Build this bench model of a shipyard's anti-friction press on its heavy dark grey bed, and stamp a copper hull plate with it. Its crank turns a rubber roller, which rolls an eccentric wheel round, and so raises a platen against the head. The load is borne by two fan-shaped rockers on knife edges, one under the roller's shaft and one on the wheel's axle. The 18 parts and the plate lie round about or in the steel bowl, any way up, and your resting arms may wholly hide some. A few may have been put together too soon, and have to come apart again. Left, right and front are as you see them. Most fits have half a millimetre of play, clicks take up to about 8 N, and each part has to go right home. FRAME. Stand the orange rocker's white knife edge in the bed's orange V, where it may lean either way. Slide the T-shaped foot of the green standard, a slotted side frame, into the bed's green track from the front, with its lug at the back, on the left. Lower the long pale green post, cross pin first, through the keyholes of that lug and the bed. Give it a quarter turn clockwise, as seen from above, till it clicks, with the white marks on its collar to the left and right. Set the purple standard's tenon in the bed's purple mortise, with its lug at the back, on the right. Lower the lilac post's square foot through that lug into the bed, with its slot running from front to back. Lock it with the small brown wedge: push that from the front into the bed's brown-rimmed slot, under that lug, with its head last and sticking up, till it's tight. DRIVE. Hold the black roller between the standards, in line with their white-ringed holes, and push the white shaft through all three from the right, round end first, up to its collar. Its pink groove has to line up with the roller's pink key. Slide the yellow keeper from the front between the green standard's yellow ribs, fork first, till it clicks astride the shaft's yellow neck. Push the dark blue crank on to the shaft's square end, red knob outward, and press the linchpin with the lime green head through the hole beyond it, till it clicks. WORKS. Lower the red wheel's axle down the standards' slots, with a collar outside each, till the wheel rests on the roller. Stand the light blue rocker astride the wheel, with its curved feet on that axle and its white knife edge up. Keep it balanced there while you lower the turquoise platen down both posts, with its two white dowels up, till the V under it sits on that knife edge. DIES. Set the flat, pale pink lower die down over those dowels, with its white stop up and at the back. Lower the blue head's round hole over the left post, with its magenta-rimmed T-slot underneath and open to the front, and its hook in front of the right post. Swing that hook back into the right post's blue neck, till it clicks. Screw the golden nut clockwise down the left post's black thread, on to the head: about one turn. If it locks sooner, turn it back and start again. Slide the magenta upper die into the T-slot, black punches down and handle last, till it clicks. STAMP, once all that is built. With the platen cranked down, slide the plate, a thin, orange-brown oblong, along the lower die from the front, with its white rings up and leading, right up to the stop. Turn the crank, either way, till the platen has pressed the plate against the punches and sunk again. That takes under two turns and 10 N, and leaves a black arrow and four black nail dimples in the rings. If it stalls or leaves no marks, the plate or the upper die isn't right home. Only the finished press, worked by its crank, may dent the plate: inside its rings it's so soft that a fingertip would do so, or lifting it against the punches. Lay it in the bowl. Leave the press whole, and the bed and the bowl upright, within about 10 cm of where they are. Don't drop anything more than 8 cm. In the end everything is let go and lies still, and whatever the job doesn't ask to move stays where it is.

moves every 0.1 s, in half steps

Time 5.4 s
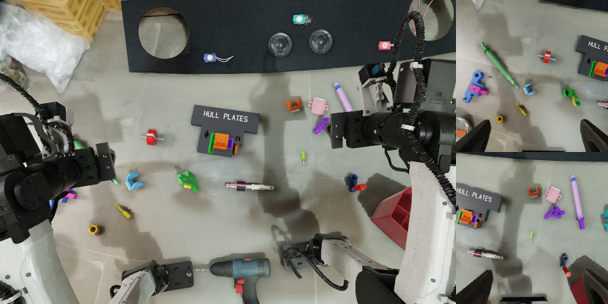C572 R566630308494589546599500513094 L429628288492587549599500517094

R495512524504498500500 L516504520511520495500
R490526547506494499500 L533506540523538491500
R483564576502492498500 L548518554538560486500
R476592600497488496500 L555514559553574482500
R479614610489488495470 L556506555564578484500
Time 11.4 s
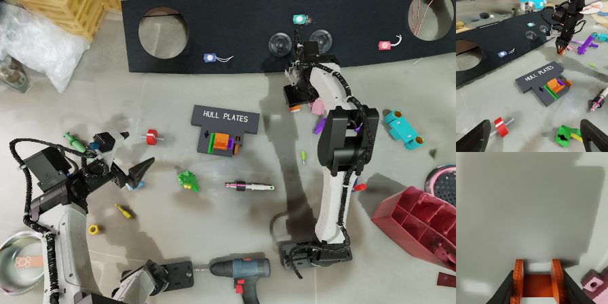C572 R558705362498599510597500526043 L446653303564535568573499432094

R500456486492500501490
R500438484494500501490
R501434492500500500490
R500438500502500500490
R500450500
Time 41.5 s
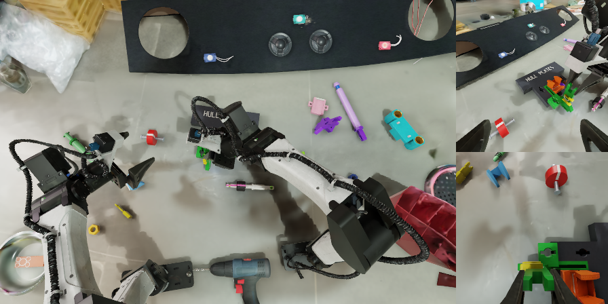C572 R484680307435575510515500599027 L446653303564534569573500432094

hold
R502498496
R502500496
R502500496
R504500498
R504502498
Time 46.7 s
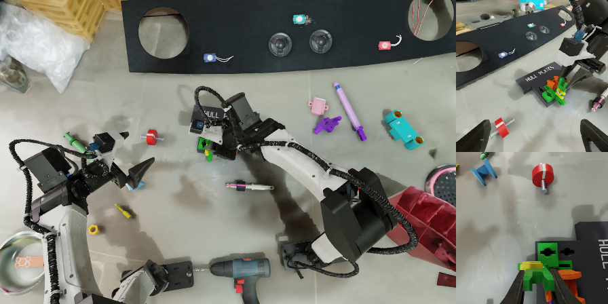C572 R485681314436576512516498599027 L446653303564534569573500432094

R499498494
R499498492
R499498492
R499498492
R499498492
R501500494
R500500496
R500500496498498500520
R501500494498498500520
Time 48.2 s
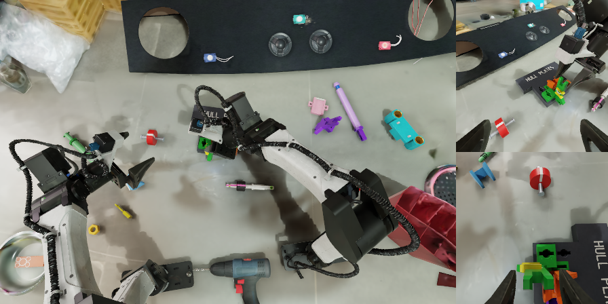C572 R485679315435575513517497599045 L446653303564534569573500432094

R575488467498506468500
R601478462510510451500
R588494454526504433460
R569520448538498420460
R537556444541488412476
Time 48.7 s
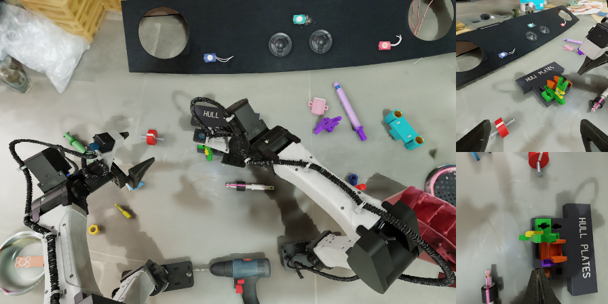C572 R493673307455585526514478597001 L446653303564534569573500432094

R526574453543484411500
R519574476551486414500
R511574493559486416500
R503584504560488419500
R494582515566488423500
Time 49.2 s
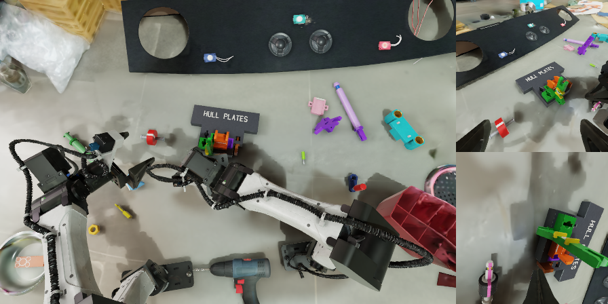C572 R489684297487587547483451586000 L446653303564534569573500432094

R486574531563492433500
R481568540560496441500
R485556542544500455500
R479538542534500468500
R486510535524500483500
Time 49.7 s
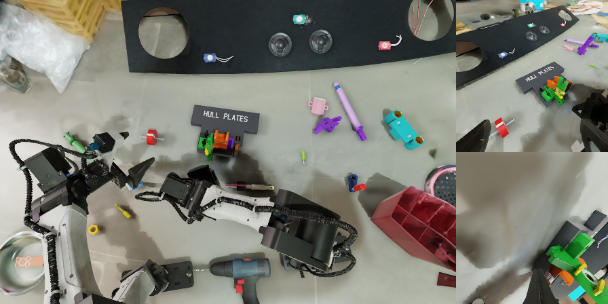C572 R485698300507576565463442572000 L446653303564534569573500432094

R491500525520500488500
R500500516516500488500
R503502512514500488500
R503504510512500487500
R503504510510500487500
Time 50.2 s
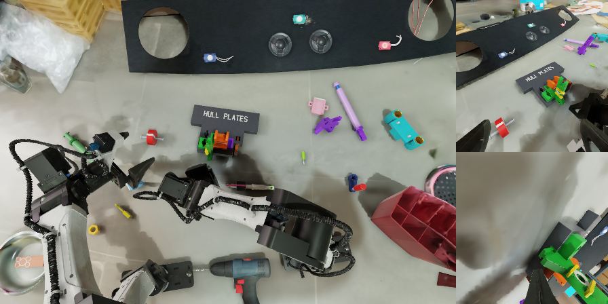C572 R484698302507573568463439570000 L446653303564534569573500432094

R503504508509500489500
R505504507507500491500
R506500503503502494500
hold
hold
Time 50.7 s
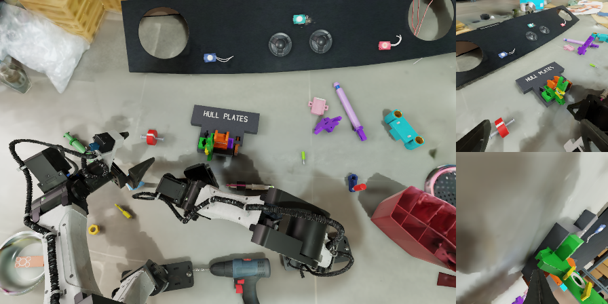C572 R483698303510570571461437567000 L446653303564534569573500432094

R504502498
R506504497
R506504497
R506504497
R504504497
R504504498
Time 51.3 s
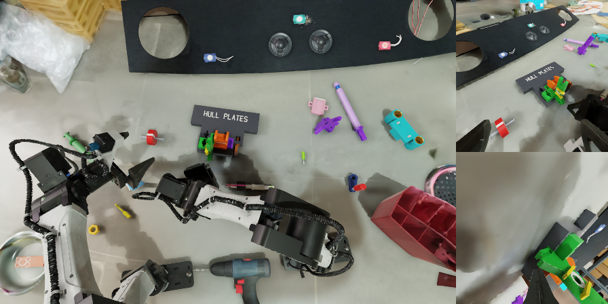C572 R484698303510570571460438567000 L446653303564534569573500432094

R502504498
hold
hold
R501502506498498500500
R503502512
R504504515
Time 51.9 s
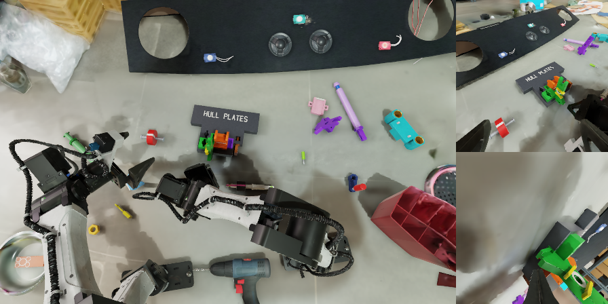C572 R484698303511570570460438568000 L446653303564534569573500432094

R504504517496496498500
R504504519
R502504520
R499500524500496500500
R495498528
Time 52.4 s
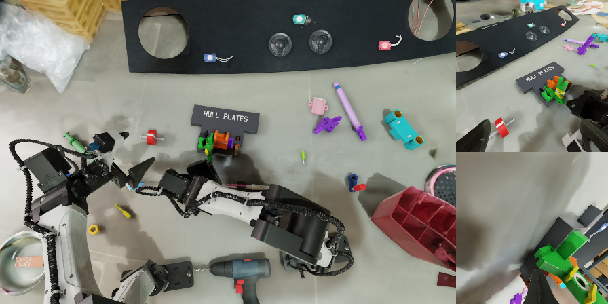C572 R486698306513570570459440568000 L446653303564534569573500432094

R492496533
R491496539502496504500
R489496543501496506500
R488496545503496508500
R490494545503498506500
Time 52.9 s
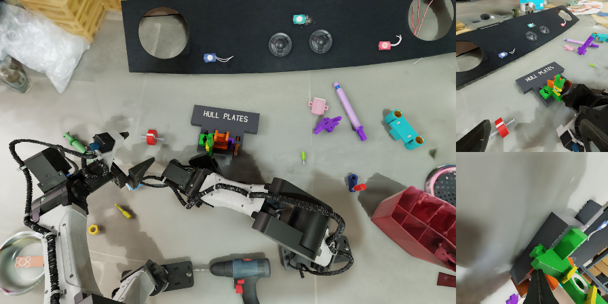C572 R488698311514569571459439568000 L446653303564534569573500432094

R490492545505498507500
R489490543505498507500
R490488545505498507500
R491490543505500507500
R493492543505500507500
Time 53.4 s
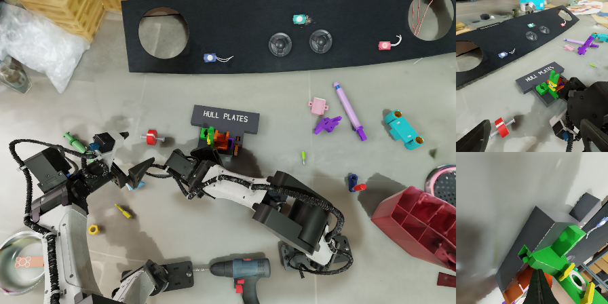C572 R489697317515568571461438568000 L446653303564534569573500432094

R492494531503498506500
R491496525503498506500
R491496523503498506500
R491496523503498508500
R491496523503498508500
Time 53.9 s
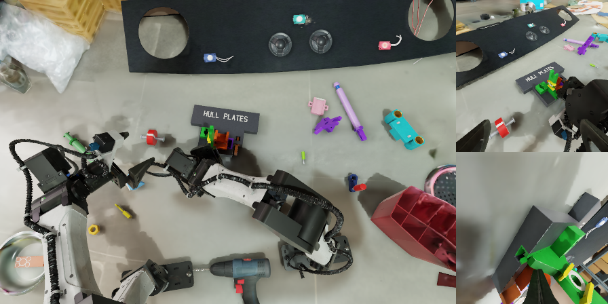C572 R489697318515568572460438567000 L446653303564534569573500432094

R491496523503500508500
R488500503501500508500
R486504482497500508500
R483508462495498507500
R481512443493496507500
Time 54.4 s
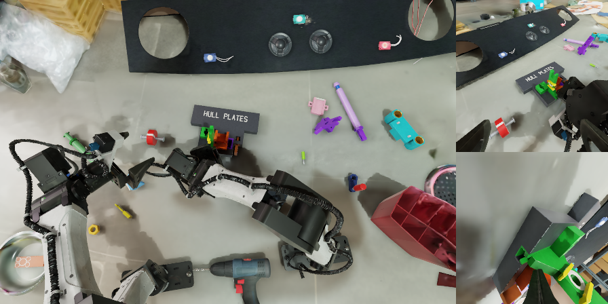C572 R488697317514568572461437567000 L446653303564534569573500432094

R479512439491494505500
R485514440492492503500
R499512460492496501500
R507508473494498499500
R508504481
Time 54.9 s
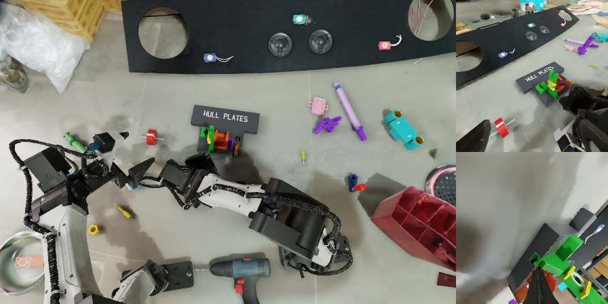C572 R484698311511569571460438567000 L446653303564534569573500432094

R508504483
R506504483
R506502483
R504500484
R501496488
